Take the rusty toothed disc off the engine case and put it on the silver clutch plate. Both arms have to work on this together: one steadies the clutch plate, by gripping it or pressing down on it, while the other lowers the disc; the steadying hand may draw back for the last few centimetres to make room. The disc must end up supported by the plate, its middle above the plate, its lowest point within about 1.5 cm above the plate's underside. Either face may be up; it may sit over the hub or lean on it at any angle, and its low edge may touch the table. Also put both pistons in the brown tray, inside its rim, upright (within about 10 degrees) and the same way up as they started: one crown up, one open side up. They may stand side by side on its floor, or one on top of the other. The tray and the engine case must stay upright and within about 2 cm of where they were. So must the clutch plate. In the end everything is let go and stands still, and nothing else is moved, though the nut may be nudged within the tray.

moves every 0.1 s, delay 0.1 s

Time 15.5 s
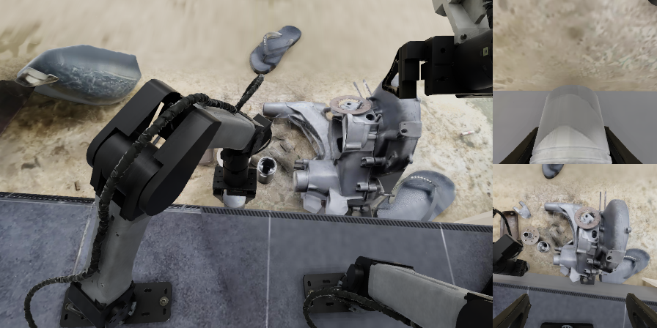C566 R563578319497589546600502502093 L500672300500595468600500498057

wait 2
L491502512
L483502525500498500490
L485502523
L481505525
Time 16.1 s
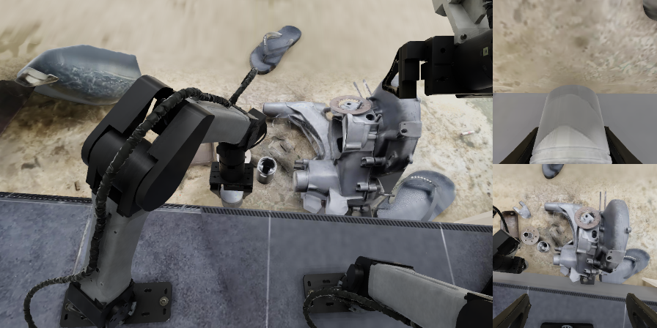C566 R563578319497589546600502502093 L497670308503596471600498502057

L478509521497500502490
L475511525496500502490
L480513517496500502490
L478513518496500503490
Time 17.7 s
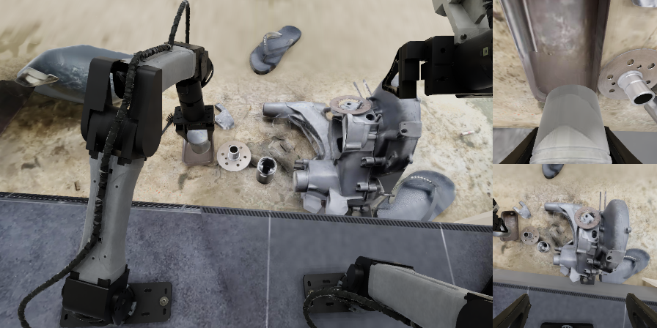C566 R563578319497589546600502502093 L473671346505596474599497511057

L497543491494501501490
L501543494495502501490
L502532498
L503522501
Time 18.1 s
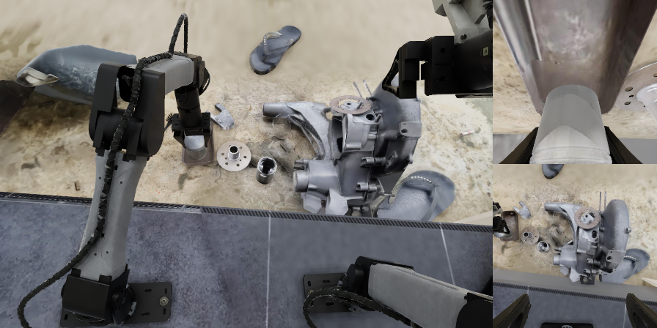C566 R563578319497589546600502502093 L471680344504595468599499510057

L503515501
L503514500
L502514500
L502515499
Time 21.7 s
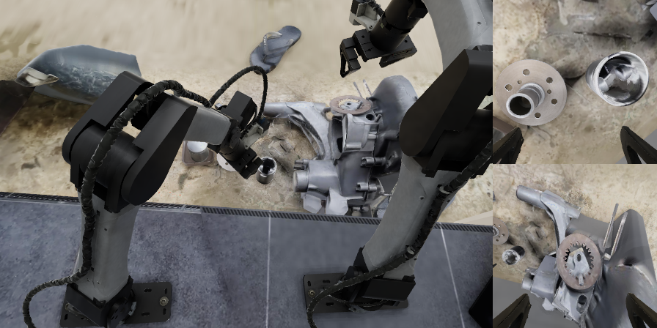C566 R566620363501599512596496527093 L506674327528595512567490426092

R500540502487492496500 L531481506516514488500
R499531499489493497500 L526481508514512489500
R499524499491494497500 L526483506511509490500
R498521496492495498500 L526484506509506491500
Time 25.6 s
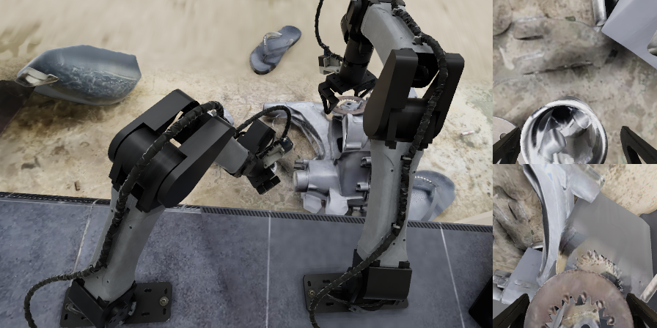C566 R566651360510598482591498542093 L520685324540589520552495415092

R504488504505502500500 L504497506503499498500
R504488504505502500500 L504496505
R504488504504502500500 L503497504
R504488504504502500500 L502498503
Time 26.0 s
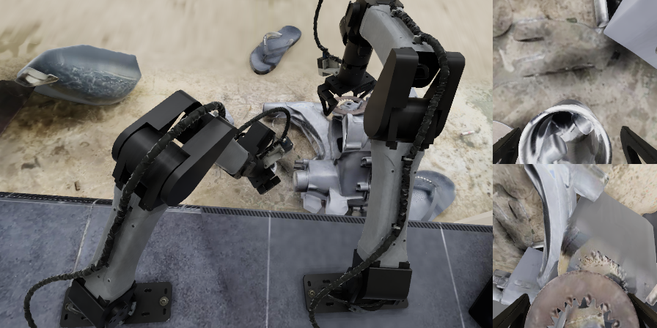C566 R566651360510598483591498542093 L521685325541589521553495415092

R504488504503502500500 L501498503501500499460
R503489503503502500500 L500499502501500500460
R503492503 L500499502500500500460
R502495502 L500500501500500500460
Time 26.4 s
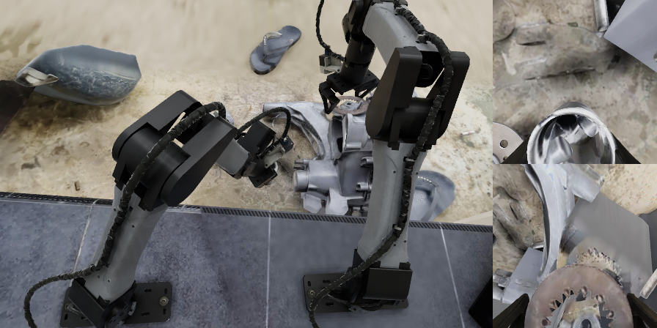C566 R567649361509599486591498541093 L522684325542588522553496415055

R501498501 L500499501500500500460
L500499500500500500460
L500487501
L500475500
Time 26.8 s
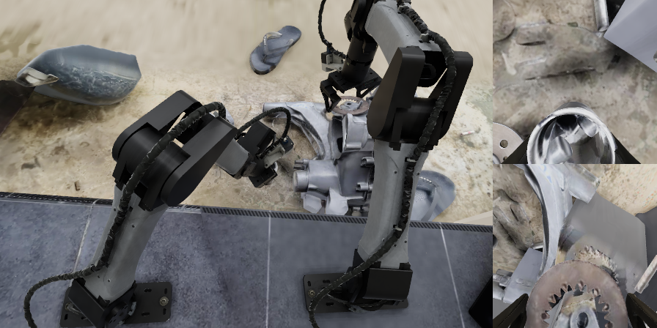C566 R567648361509599486592497540093 L522684325542588522553496415055

L498461502500496500490
L497448505500493500490
L495443514503486498490
L492447520504480498490
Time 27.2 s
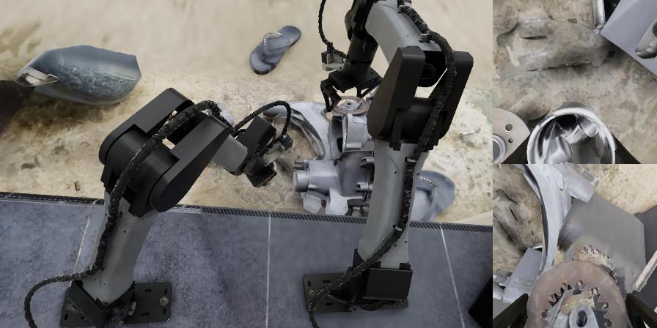C566 R567648361509599486592497540093 L520676325539590521557495418055

L485462523503475499490
L479476522502472500490
L475483525502471500490
L474483529503470499490
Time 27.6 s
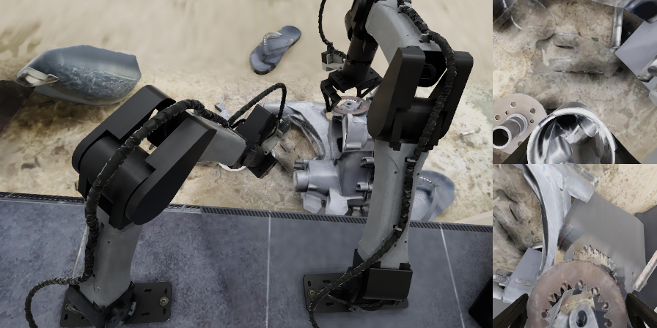C566 R567648361509599486592497540093 L517671329533590529574495432055

L481481526504478498490
L484481526505480498490
L487480525506482498490
L488480525506482498490
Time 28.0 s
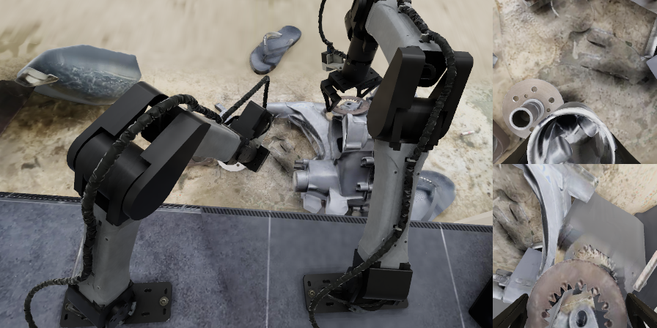C566 R567648361509599486592497540093 L511671333525591534586495449055

L490480524506485499490
L492480524506486499490
L493480523506488499490
L493481522506489499490
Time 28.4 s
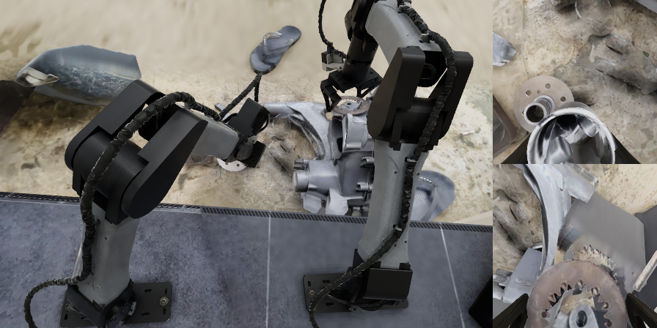C566 R567648361509599486592497540093 L509671337521590537591496459055

L492483521505489499490
L492484521505489499490
L493484521505490499490
L495485518505492499490
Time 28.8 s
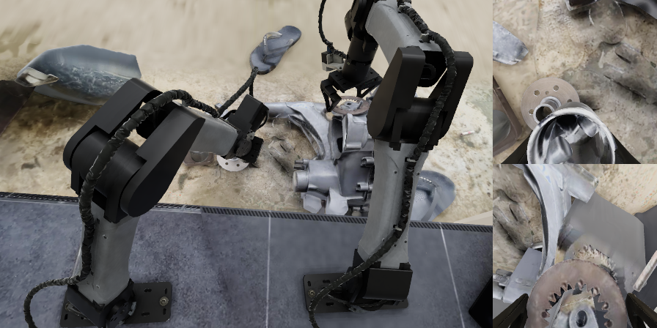C566 R567648361509599486592497540093 L507670339518590539594496466055

L496487515505494500490
L497488513505496500490
L498488513505497500490
L498488513505497500490
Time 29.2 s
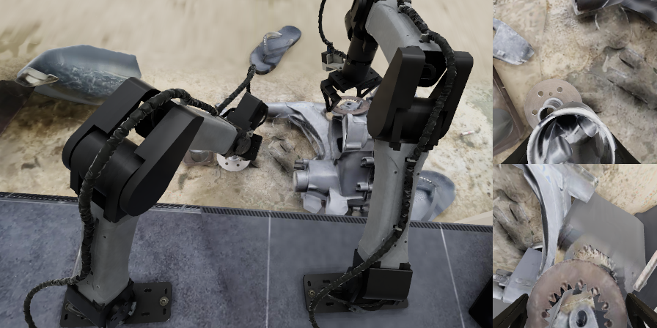C566 R567648361509599486592497540093 L506669340517590540595496469055

L498488513505497500490
L499488512505497500490
L500489510504498499490
L501491507503499499490
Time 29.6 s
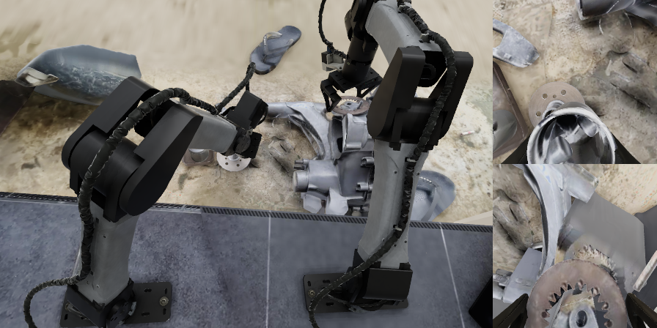C566 R567648361509599486592497540093 L506669342515589542596497471055

L502493505
L503493504
L503494503
L502494502
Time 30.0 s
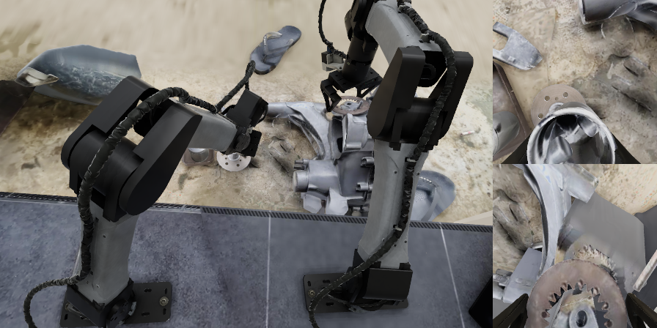C566 R567648361509599486592497540093 L506668343515589543596498471055

L502495502
L502495502
L502496501
L501498500
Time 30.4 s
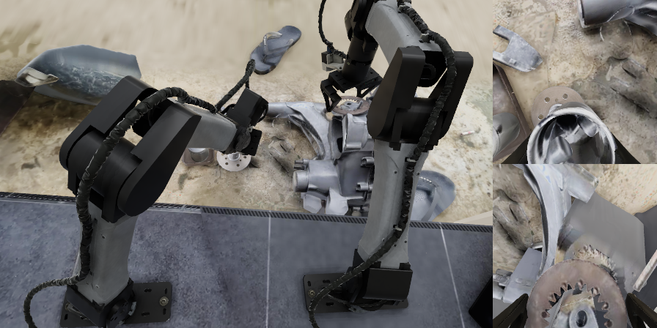C566 R567648361509599486592497540093 L506667343516588544596497471055

hold
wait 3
L488501509499497500490
L477501518499494500490
L478501517499494500490
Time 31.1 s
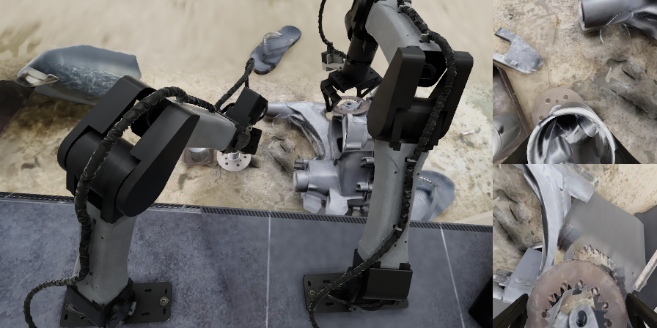C566 R567648361509599486592497540093 L504666346515588545596497474055

L474504519499493501490
L473508517497494502490
L470510519497493502490
L464513521496492502490
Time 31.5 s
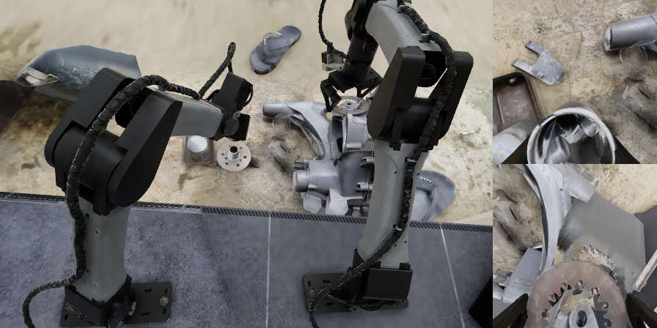C566 R567648361509599486592497540093 L496662355513586550598495483055

L460519519494491502490
L462525514493492503490
L460528503492492503490
L459528494492492503490
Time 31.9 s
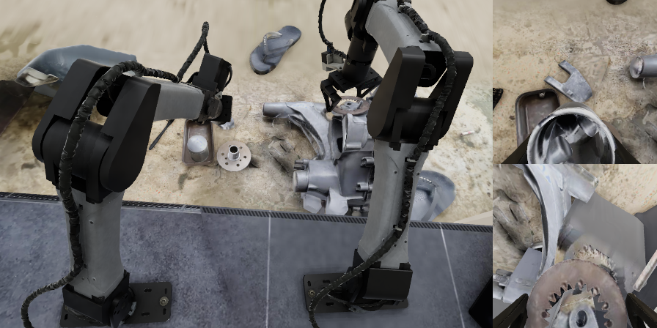C566 R567648361509599486592497540093 L484660365507585552600495495055

L458527490492492502490
L464540486492493502490
L472550484493495502490
L486557486494498502490
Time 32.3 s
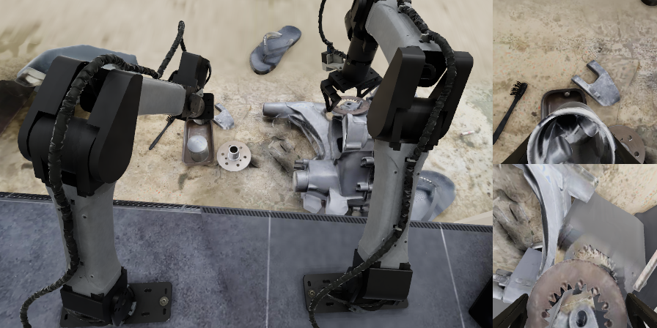C566 R567648361509599486592497540093 L472664366502586551600496504055

L494564487494500501490
L498559488495501501490
L498550490496501501490
L498536491497501501490
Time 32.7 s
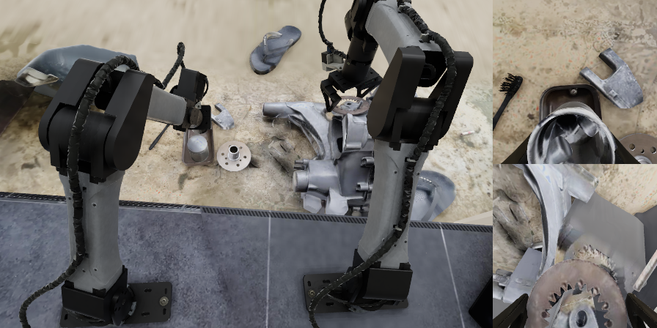C566 R567648361509599486592497540093 L471677364501587549600496504055

L498526492497501501490
L498522491496501501490
L498523489495500501490
L498523488495500501490
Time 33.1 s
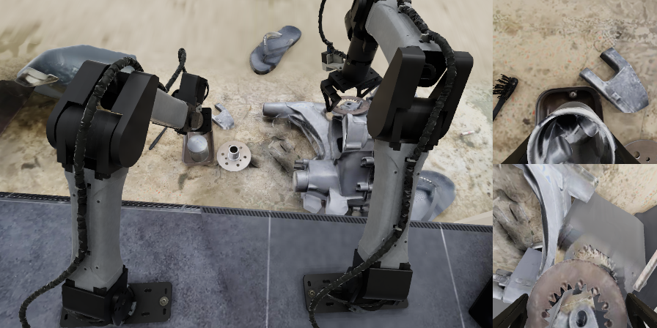C566 R567648361509599486592497540093 L471677365502586551600496504055

L498523488495501501490
L498523489495501501530
L498518491496500501530
L499511494497500501525
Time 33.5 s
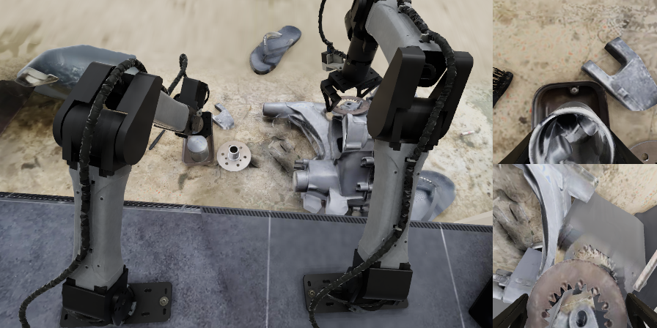C566 R567648361509599486592497540093 L471682364501587549600496504083

L499508494
L499495493497500501500
L499482492497501501500
L501468489497501502506
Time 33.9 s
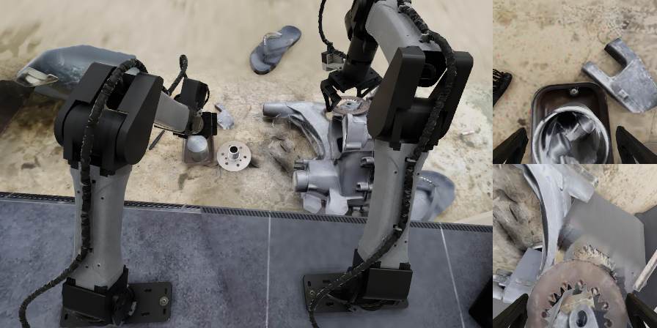C566 R567648361509599486592497540093 L471682364501587549600496504084

L504454487497502503506
L505455488497502503500
L508468481496507509484
L513486471494512515484
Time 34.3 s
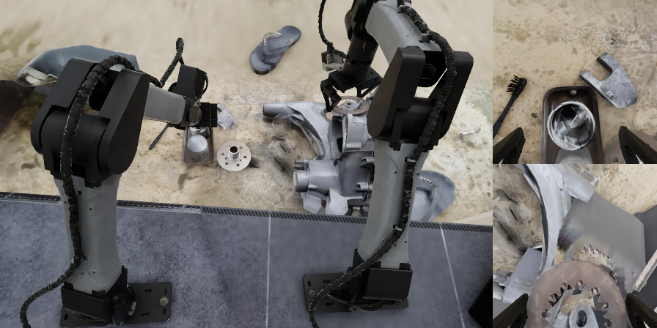C566 R567648361509599486592497540093 L472668365501586552600497504083

L518497463492516520475
L519499459492517522483
R500500500500500500460 L518496462494517523475
R500500500500500500460 L515493464496517523483
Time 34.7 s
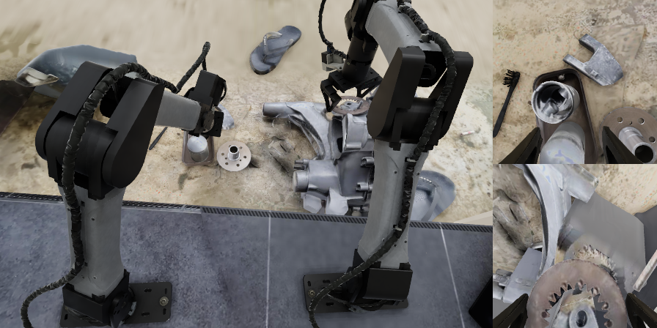C566 R567648361510599486592497540088 L480669355494588548598514486050

R499500500500500500460 L514492466497517523475
R499500500500500500460 L513492466497516523483
R500490499502501501460 L513493467497516524476
R501480498503502502490 L512493467497516524484
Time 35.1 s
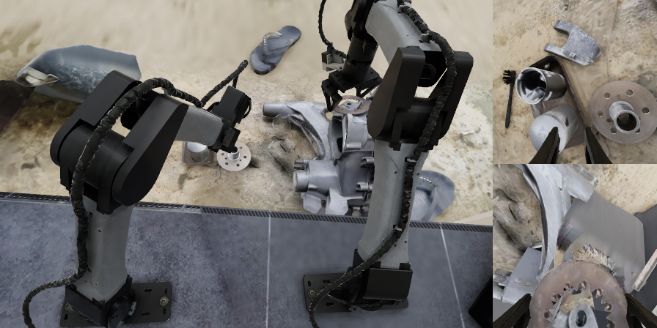C566 R567648361510599486592497540088 L487670346486586549590532469018

R500467497505503503490 L510497469497516524483
R498455496508504505490 L507501471496516525491
R495442495511506506490 L503505476496515524500
R490434495514507508490 L499510479496514524500
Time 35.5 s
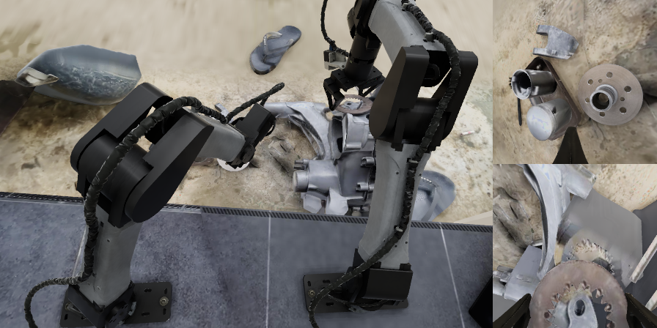C566 R568642360509599489592496538088 L494669339480582553576547455000

R487441495513506508490 L495513483495512521500
R474456493509505509490 L494517484495511521500
R462470492505503509490 L497517486495512520500
R457478491502502509490 L499516487496512519500
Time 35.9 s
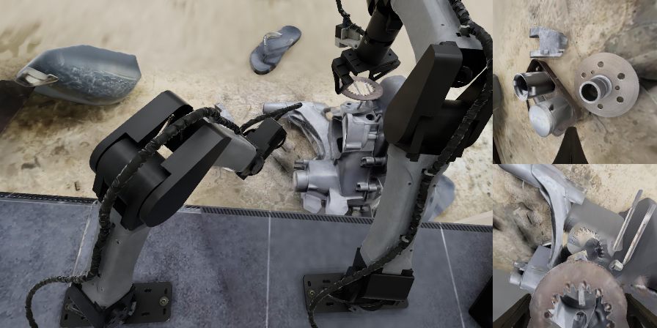C566 R565628360504600499594497533088 L494673335473580554562557446000

R448483492501501508490 L501515489497512518500
R446484493502500508490 L501513491498511517500
R447484493502501508490 L500513493498511517500
R461485495503501507490 L498510494498508514500
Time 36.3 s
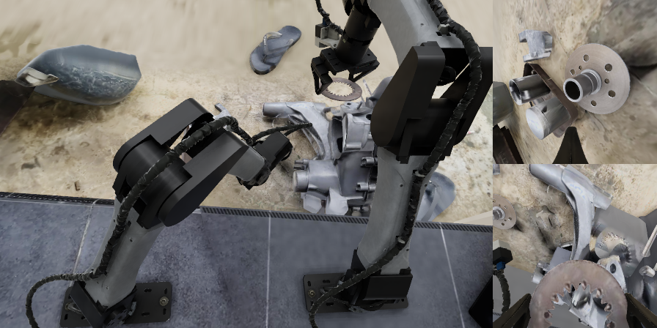C566 R550628358500600496593501536088 L496677333469577556547564439000

R462487495502502507490 L497514495498505511500
R460489495502501507490 L497518496498503509500
R454492494501501507490 L498524496498503508500
R460492495501500507490 L497519494498502507500
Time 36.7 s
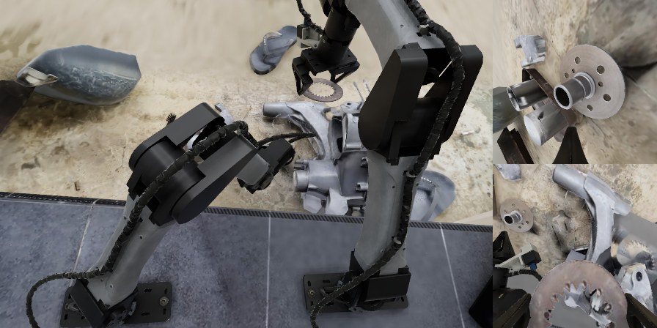C566 R539628357497600495593504536088 L496682333467575557541566437000

R460498496500500508490 L497519494498502506500
R461505498499500509490 L497518497499501505500
R456512499498500510490 L497522498499501505500
R464512501499500508490 L495518496498501505500
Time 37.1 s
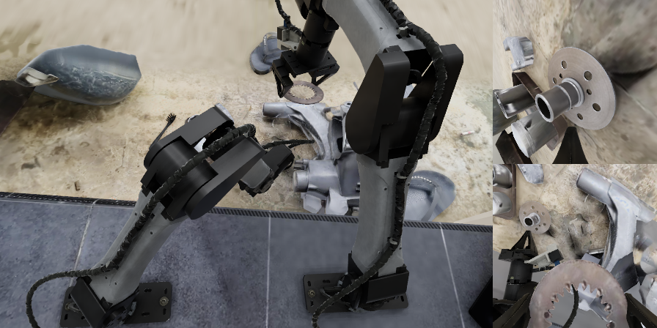C566 R529629355493600493592509538088 L497688333467575558540566437000

R462518502499499510490 L494512495498501505500
R463521504499498511490 L495505495498501505500
R461527504498498512490 L496503495499501504500
R468524502498498510490 L495503494498501505500
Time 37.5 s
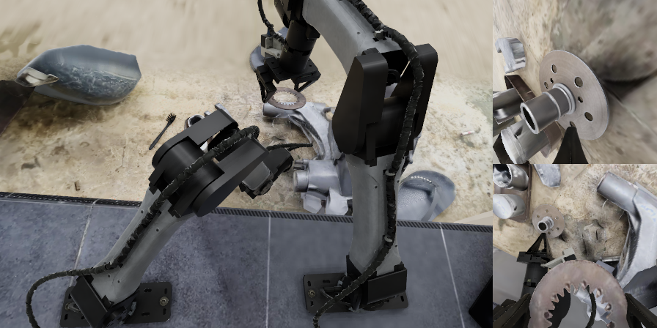C566 R520636355488599490590515540088 L497690333467575558540567437000

R467527500497498511490 L494504494498501505500
R466527500498498511490 L494504494498501505500
R464533500497497512490 L494504494498501504500
R469528499497498510490 L496503495498500503500
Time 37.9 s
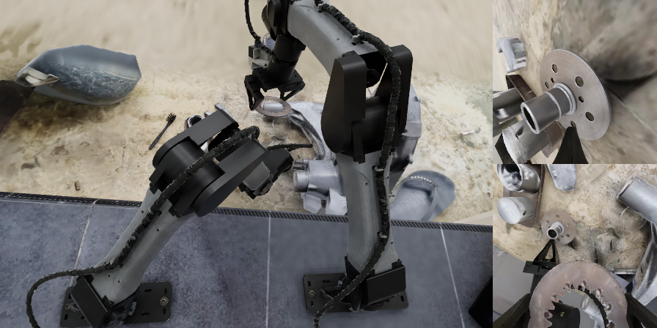C566 R513644355483598487588521542088 L496690333466574558538567437000

R469530497498498510490 L497505496
R469530497499498509490 L498509497
R467534497499499509490 L499511499
R471528498499499508490 L501508501
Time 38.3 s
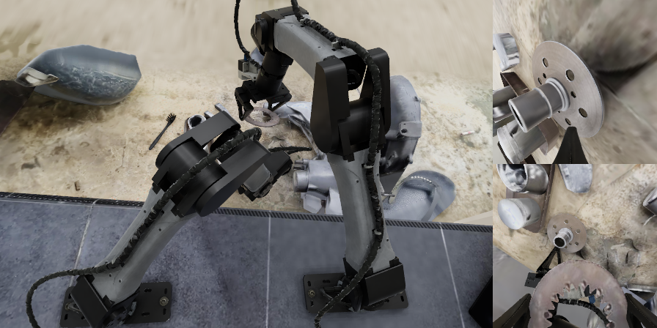C566 R506654354479596483586526544088 L495693331464574556536567435000

R472531495499500507490 L503505503
R474530495500501506490 L504506503
R473531495501501506490 L504508503
R474529496501501506490 L503509502
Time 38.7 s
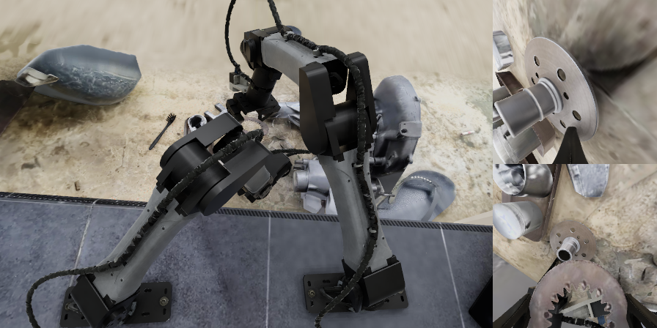C566 R501664352478596482585528544088 L494693332462573558535569436000

R477525496501501506490 L504509501499500497500
R480520497501501506490 L505509500499500496500
R482516498501501505490 L505509500498500495500
R483514498500501505490 L505509499498500495500
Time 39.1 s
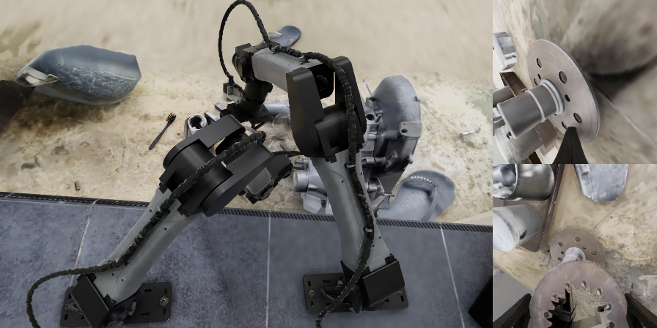C566 R497671350477596483585528544088 L495693332461571559533570437000

R484513497500501505490 L505509499497500495500
R486512496499501505490 L504509499498500495500
R487510496499501505490 L504508499498500495500
R487510495499501505490 L504508499498500496500
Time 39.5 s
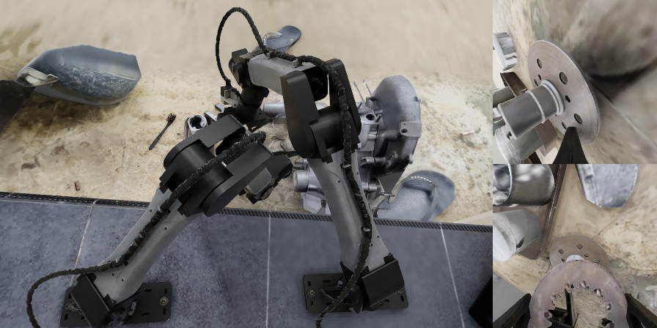C566 R496674350477596483585528544088 L495693332462571559534570437000

R487510495499501504490 L504508499498500496500
R487508495499500504490 L504508499498500496500
R488506495499500504490 L503508498497500496500
R490503496499500504490 L503508498497500496500
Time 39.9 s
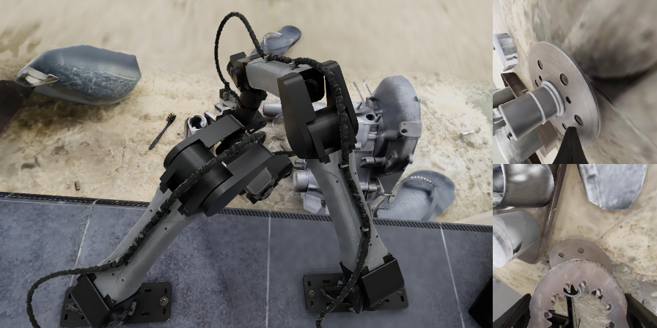C566 R495676349477596483585528544088 L495693332462571559534571438000

R491501498500501505490 L503508498497500496500
R491501497499501504490 L503508498497500496500
R491501497499500504490 L503508498497500496500
R492499498500500504490 L503508498497500496500
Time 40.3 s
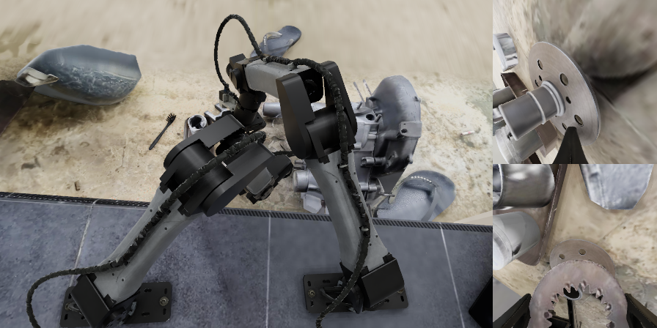C566 R494677349476596483585529543088 L495693332462571559534571438000

R494500498500500503490 L503508498497500496500
R497500499 L503508498497500496500
R498498501 L503508498497500496500
R499497502 L503508498497500496500
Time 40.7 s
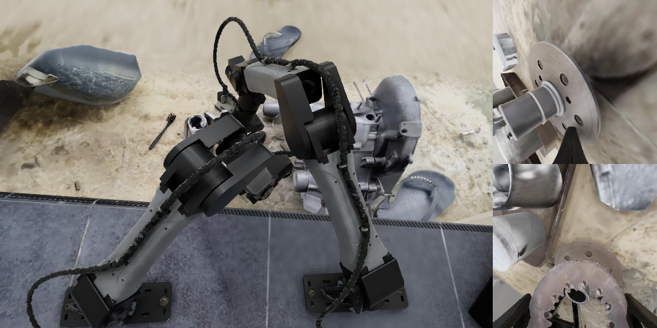C566 R492677348473595482584532543088 L495693332462571559534571438000

R500497502 L503508498497500496500
R500497502 L503508498497500496500
R500498502 L503508498497500496500
R500498501 L503508498497500496500
R500498501 L503508498497500496500
R500498501 L503508498497500496500
R500498501 L503508498497500496500
R496503500 L503510498497500496500
R493509499 L503511498497500496500
R493514498 L503511498497500496500
R494518497 L503511497497500496500
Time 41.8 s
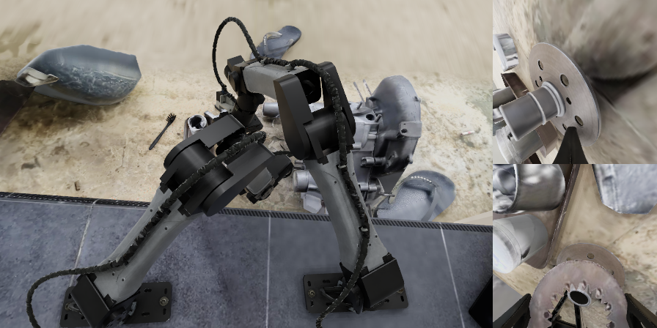C566 R491677349473595484584532544088 L495693333462571560534571438000

R498522496 L503511497497500496500
R502525495 L502511497497500496500
R504524494 L503511497497500496500
R504522493 L502511496497500496500
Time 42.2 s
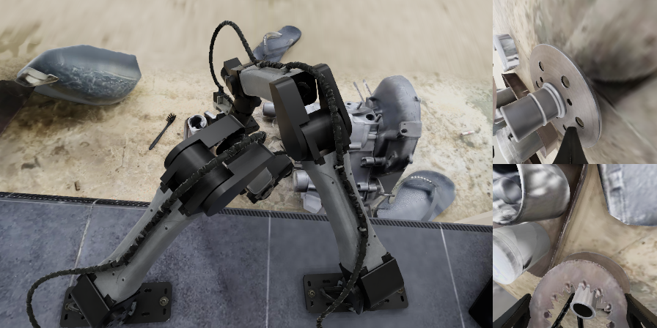C566 R489680349472595485584532544088 L495693333462570560534571438000

R504520493 L502503495497501496500
R504520494 L503496493497501496500
R504521493 L501490487493502492500
R504521493497500499490 L500485482489503488500
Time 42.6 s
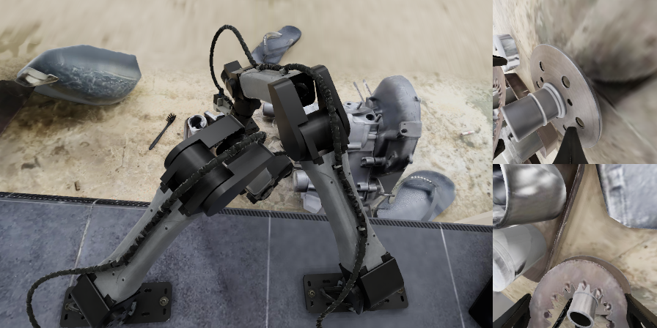C566 R489682349472595485584532544088 L495693332463571560535571438000

R504518493497500499490 L495475476484505483500
R504516493497500499490 L491465477483505481500
R504514493497500499514 L487455481485505480500
R504513493497500499506 L489450486488505479500
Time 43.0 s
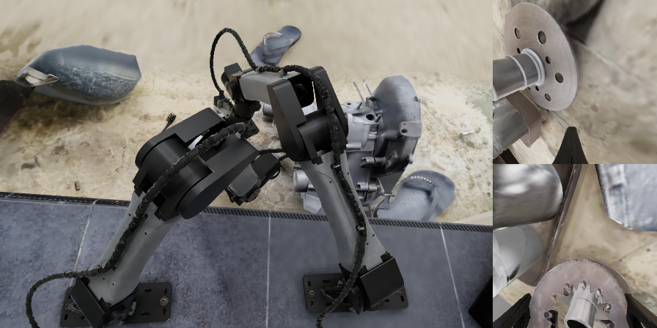C566 R489684349472595485584532544088 L490688322477586545543550425000

R504513492497500499505 L493459489491506484500
R504513493497500499500 L490465488491506486514
R504513493497500498500 L487467486490507488509
R504499495 L480464486490506489534
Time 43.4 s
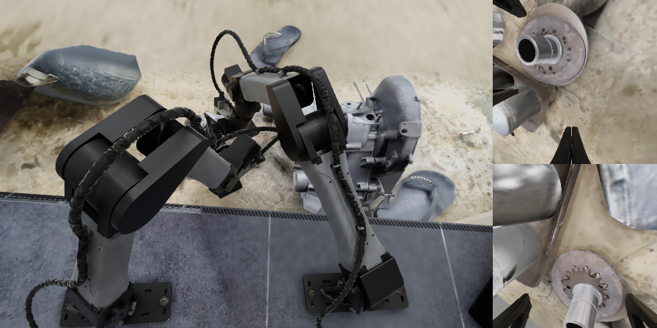C566 R490686348472595484584532544092 L487678318494593535548534419011

R502483498 L478459490491506489526
R503466503 L479459492492506489540
R505454508 L477462490492507490529
R506440516 L479467488492507492540
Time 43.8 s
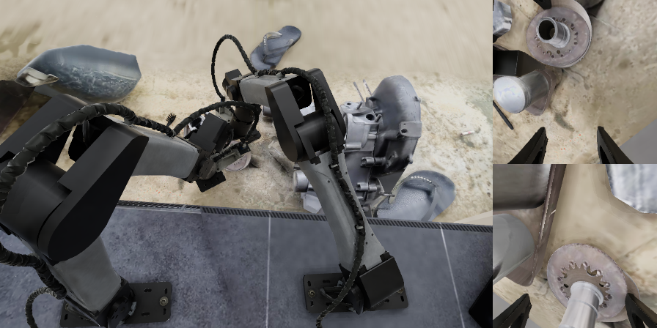C566 R491686345475594479585532542092 L480666318506596528550522416062

R505430524505500502500 L482471487492507493531
R507428527506500503500 L485475487493506495518
R507441520505499502500 L490479491496505496500
R507450514503499501500 L496481496499504497500
